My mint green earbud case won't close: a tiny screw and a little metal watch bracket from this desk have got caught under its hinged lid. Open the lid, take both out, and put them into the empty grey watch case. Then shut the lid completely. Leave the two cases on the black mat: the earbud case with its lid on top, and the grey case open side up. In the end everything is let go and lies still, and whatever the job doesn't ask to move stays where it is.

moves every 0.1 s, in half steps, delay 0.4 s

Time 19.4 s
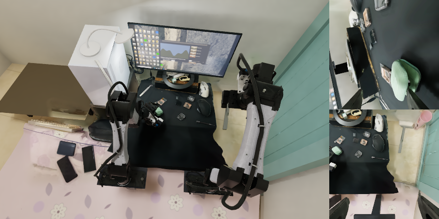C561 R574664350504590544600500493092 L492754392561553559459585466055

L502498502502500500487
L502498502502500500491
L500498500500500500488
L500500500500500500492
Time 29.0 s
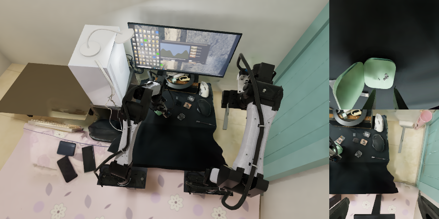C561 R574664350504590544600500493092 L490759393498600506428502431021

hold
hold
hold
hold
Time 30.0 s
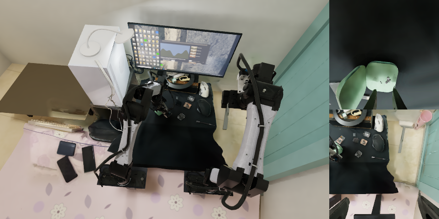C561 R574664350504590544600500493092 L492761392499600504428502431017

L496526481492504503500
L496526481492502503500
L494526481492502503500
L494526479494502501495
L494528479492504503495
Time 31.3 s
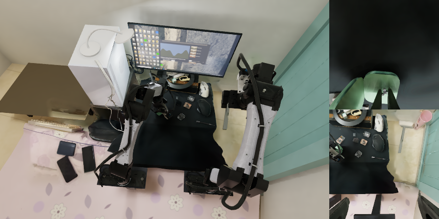C561 R574664350504590544600500493092 L493763392499600503427501431006

L493502487
L493502487
L493502487
L493502487
L493502487
L493502487
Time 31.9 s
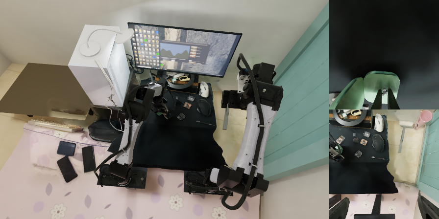C561 R574664350504590544600500493092 L493763392499600503427502431006

L493502487
L493502487
L493502487
L493502487
L493502487
L495488493500502500500
L498474502504502500500
L500456504506502499500
L501438510508500499500
L526432499508500497500
L550428488510500497500
L576436485511500495500
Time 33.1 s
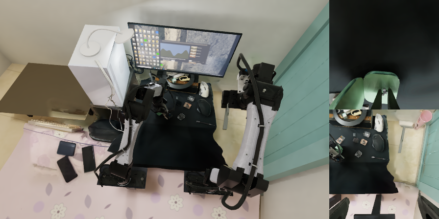C561 R574664350504590544600500493092 L493763391499600503427502432006

L586448488508498497500
L581458496506494497500
L585464512509492495500
L588476521511492495500
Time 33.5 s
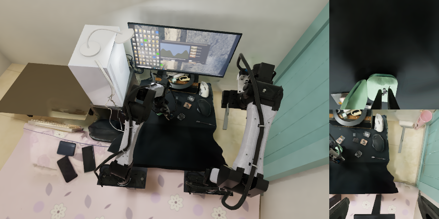C561 R574664350504590544600500493092 L497760389500600503426502433006

L583492514506492497500
L552500506502492498500
L541500509502492498500
L539496513502492498500
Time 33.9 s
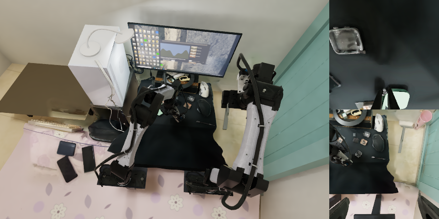C561 R574664350504590544600500493092 L511756385501600505424503435006

L543496515504492498500
L543498509504494498500
L535494508504494498500
L525494509504494498500
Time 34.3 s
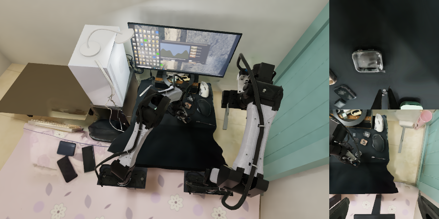C561 R574664350504590544600500493092 L521759385501600504425503434006

L521494511504494498507
L519494510504496498500
L500500500500500500500
L500500500500500500507
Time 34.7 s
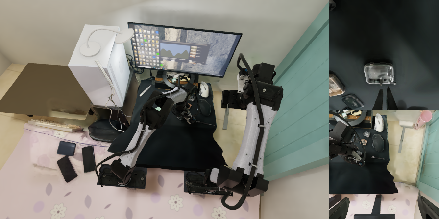C561 R574664350504590544600500493092 L526760384501600504425503434003

hold
hold
hold
L503474508504500497514
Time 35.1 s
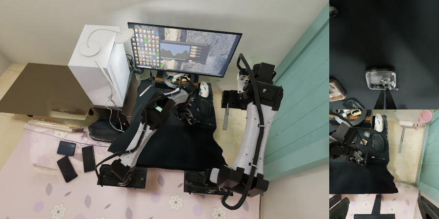C561 R574664350504590544600500493092 L527761383500600504426503433001

L510450517509500493510
L483428510509496495500
L455406507507492495500
L436398514509490495507
L426400533511490493507
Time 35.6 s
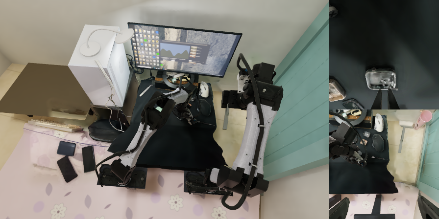C561 R574664350504590544600500493092 L527761383500600504426503433012

L424420533509490495500
L422442531506492497500
L422456533506494497500
L425460537506494497500
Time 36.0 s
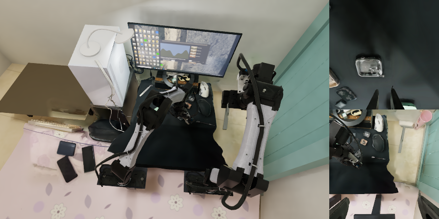C561 R574664350504590544600500493092 L519753382500600504428503430017

L428472546508494497500
L440482549508496497500
L446492544506496497500
L465492536508498497500
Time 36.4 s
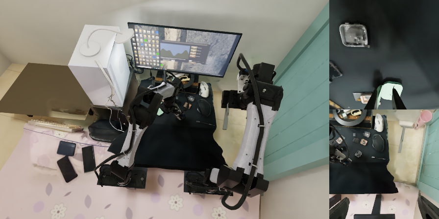C561 R574664350504590544600500493092 L507752385499600502432501427017

L478504534506498499500
L487516529
L488522529
L488516533506496499500
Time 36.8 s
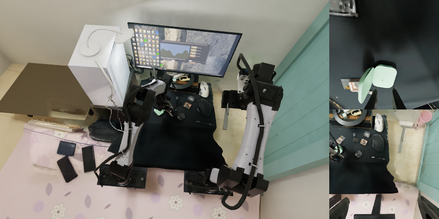C561 R574664350504590544600500493092 L497752389499600502435501424017

L492502535508496497500
L494498536508496497500
L496500536508496499500
L498504534506496499500
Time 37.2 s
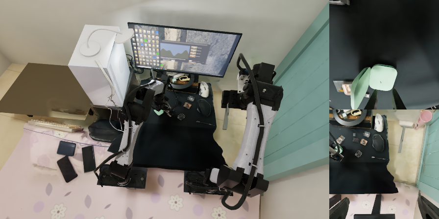C561 R574664350504590544600500493092 L494757390498600501435500424017

L498504532506496499500
L496500530508496499500
L497494528508496499500
L495490528508496499500
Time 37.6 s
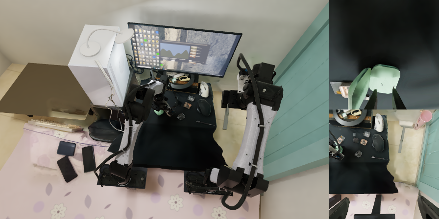C561 R574664350504590544600500493092 L494759392499600501436500423017

L495490526506496499500
L495490524506496499500
L495490526506496499500
L495488524506496499500
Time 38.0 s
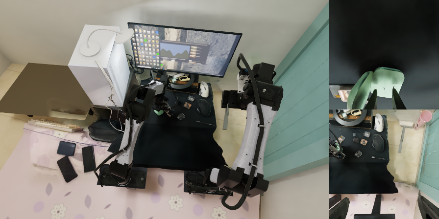C561 R574664350504590544600500493092 L494760393499600501436500423017

L496490520506496499500
L497494512
L499496508
L499496506
L500496504
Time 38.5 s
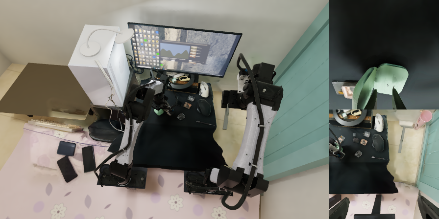C561 R574664350504590544600500493092 L494760395499600503436502423017

L500496504
L500496502
hold
hold
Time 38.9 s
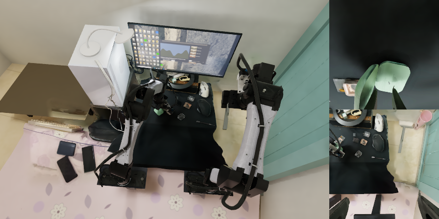C561 R574664350504590544600500493092 L494760395499600504437503422018

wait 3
L493514495496500502500
L487528488494498503500
L487528488492496503500
L488536482490498503500
L490538481490498503500
L492534479490500503500
L494532479492500503500
L496526483492500503500
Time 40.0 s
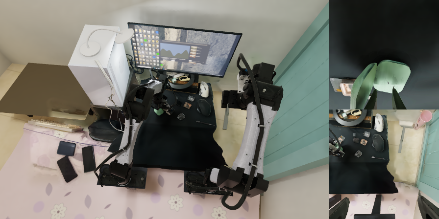C561 R574664350504590544600500493092 L493761395499600503438501421018

L496522483494500503500
L496522485494500501495
L496522483494500503495
L496520483494500501494
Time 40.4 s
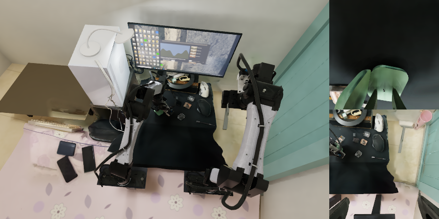C561 R574664350504590544600500493092 L492764394498600501438500421018

L496518485494500501495
L499510490496502502495
L501502494498500500495
L501500494498500500495
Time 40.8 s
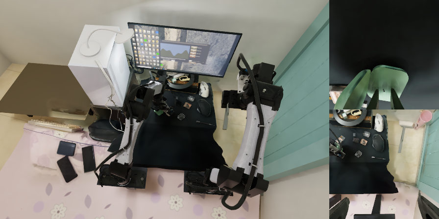C561 R574664350504590544600500493092 L492764394498600501439500421012

L500496496
L500496496
L502496498
L502496500500502498507
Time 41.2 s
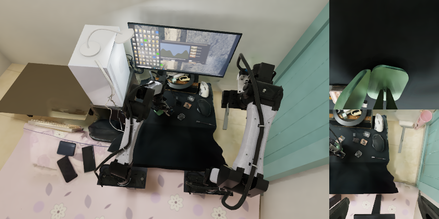C561 R574664350504590544600500493092 L492764394498600501439500421002

L502496500
L502496498
L500496496
L502496498
L502496498
L502496500
L502496498
L502496500
L502496498
hold
L503482506504500498500
L507468513508500497500
L508452515508500497500
L508434517510500497500
L527432495510500497500
L544438473508500497500
L538456466506498499500
L559472465
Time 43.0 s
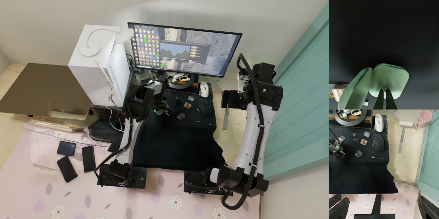C561 R574664350504590544600500493092 L492761395498600502438501421002

L572482468
L584482468504496498500
L592486475504494498500
L592490485504494498500
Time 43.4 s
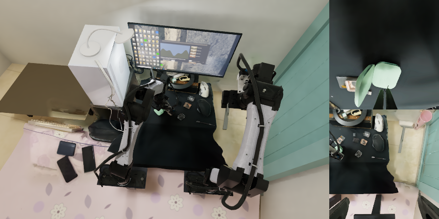C561 R574664350504590544600500493092 L497755390499600503437502422002

L593494499504492497500
L566504502502492498500
L553526494498492502500
L547532494496494502500
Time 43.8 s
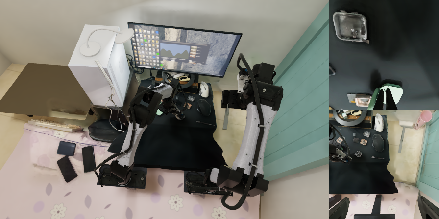C561 R574664350504590544600500493092 L508755386499600504436503423002

L551530498
L549526496
L541522497
L533522496
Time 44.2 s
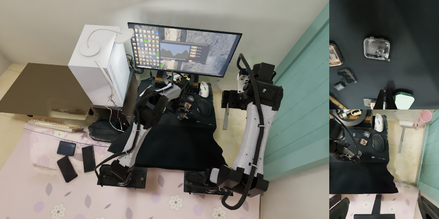C561 R574664350504590544600500493092 L520754387501600506438506422002

L527522497
L525524497
L525524495
L525526493
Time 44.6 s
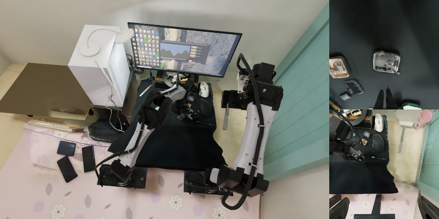C561 R574664350504590544600500493092 L525756387502600506438506422002

L525524493
L521520494
L515516494
L513514493
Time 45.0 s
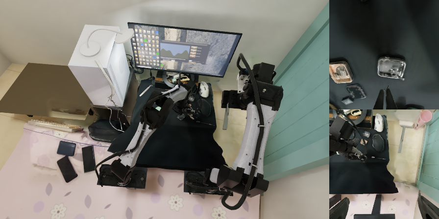C561 R574664350504590544600500493092 L528758387502600506438506422002

L511514493
L511514493
L511514493
L509512493
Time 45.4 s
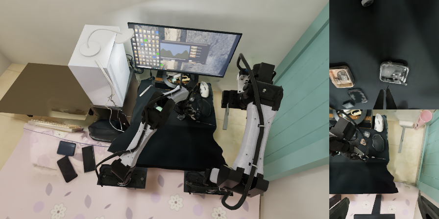C561 R574664350504590544600500493092 L529759387502600506438506422002

L504508497
hold
hold
hold
hold
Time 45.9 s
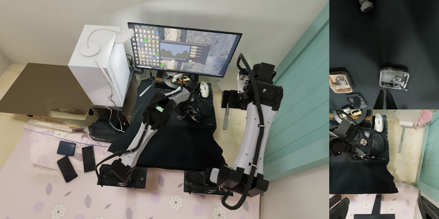C561 R574664350504590544600500493092 L531761386501600505438505421002

hold
L496506500500500502500
L494512497498500504500
L493516495
L495516495
L495514495498500504500
L491518491
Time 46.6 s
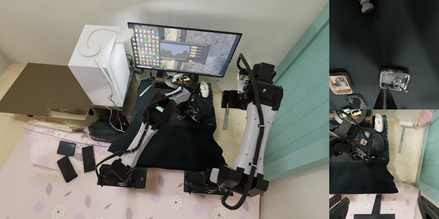C561 R574664350504590544600500493092 L531761386501600505439504421002

L493516495
L494508497
L494504497
L494504497
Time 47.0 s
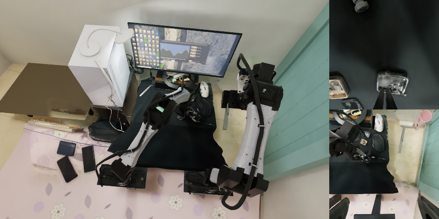C561 R574664350504590544600500493092 L530763385500600503439502421002

L496504498
L495504495
L495504495
L495504495
L494504497
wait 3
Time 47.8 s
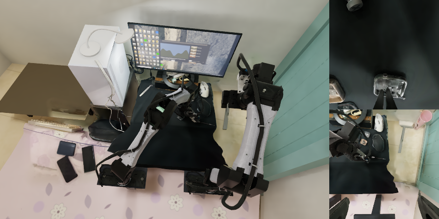C561 R574664350504590544600500493092 L529764385499600502439501421002

hold
hold
L502498500500500500514
L502498502500500500508
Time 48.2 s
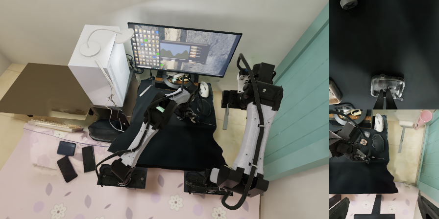C561 R574664350504590544600500493092 L529764384498600502439500421002

hold
L502496502
L507480509504500497500
L512462516507500493500
L517438522511500491500
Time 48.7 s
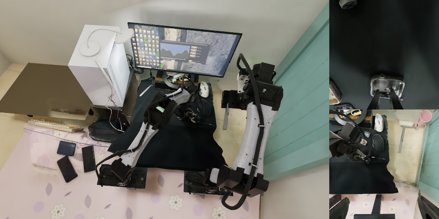C561 R574664350504590544600500493092 L529764384498600502439500421010

L523416529516500488500
L491390525516504488540
L458370517518506486540
L437382521516510488533
L422408533513510490514
L417436536509512491507
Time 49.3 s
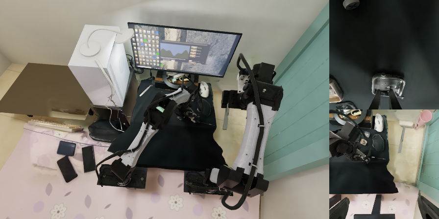C561 R574664350504590544600500493092 L529762385499600503439501421020

L443456521507512495500
L452468529507514493500
L451474538509514489500
L442480543509516489500
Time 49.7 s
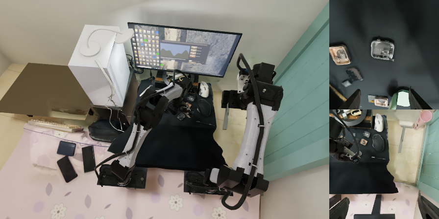C561 R574664350504590544600500493092 L519749387502600508438508422062

L452476534509512491500
L468488532509512491500
L481498526507512491500
L487506525505512491500
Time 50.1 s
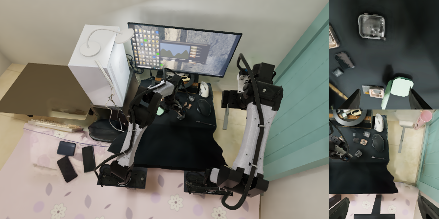C561 R574664350504590544600500493092 L507751392503600509435509425062

L484516518503510492500
L482522514501508494500
L487528505497506496500
L492530497497506496500
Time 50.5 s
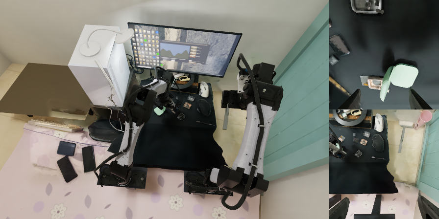C561 R574664350504590544600500493092 L502751397505599513432513428062

L496526500497506496500
L496522500497506496500
L494524501497504496500
L495522505499504494500
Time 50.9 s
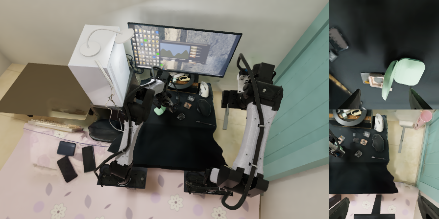C561 R574664350504590544600500493092 L500754399506599515431515429062

L497514506501504494500
L498508502
L498506498
L498506496
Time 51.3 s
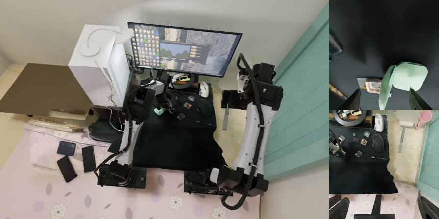C561 R574664350504590544600500493092 L500757399507599514430514430062

L498506496
L498506496
L498506496
L498504498
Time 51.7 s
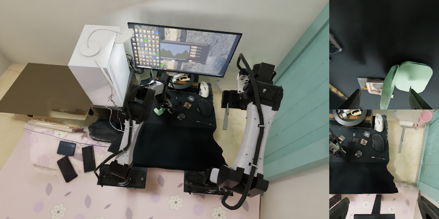C561 R574664350504590544600500493092 L499758400507599515429516431062

hold
hold
hold
hold
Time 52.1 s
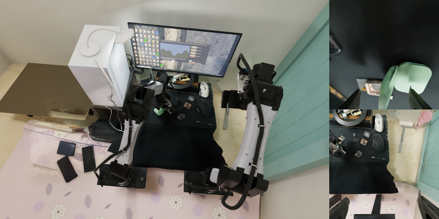C561 R574664350504590544600500493092 L499758400509599514429516431062

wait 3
L495512493496498502495
L491526487494498503495
L490530483494500503494
L488528480496500502494
L491510489502500496494
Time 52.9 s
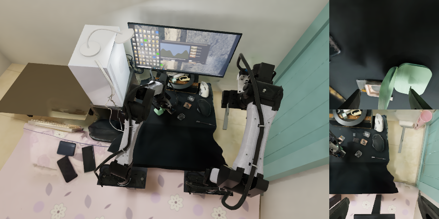C561 R574664350504590544600500493092 L499759400510599514429516432061

L491502491509500491494
L491496491514500484494
L491494493518500480494
L491492489518502480494
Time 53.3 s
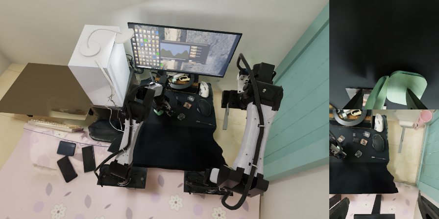C561 R574664350504590544600500493092 L498763397509599512429515431052

L491492487518502480494
L490492485518502480494
L490492485518502480494
L492492485512500485494
